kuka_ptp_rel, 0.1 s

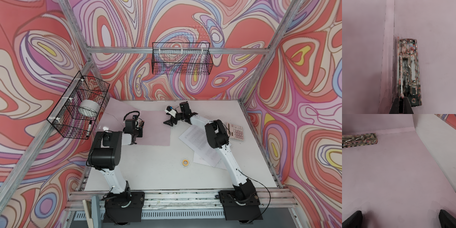R joints 26 158 124 -3 -44 -28, 539 91 18, 21 88 -43, 97 -23 0, 88. L joints -1 104 44 16 1 1, 429 292 28, 71 -4 -71, -5 -100 0, 5. Camera -115 72 873, 63 -2 -78, -2 -100 1

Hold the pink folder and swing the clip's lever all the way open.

R: PTP_REL {A1 -0.05, A2 0.04, A3 0.04, A4 0.02, A5 -0.10, A6 0.06}
R: GRIP(88.0)
L: PTP_REL {A1 -0.01, A2 0.02, A3 1.62, A4 -2.96, A5 -0.02, A6 -0.03}
L: GRIP(0.0)
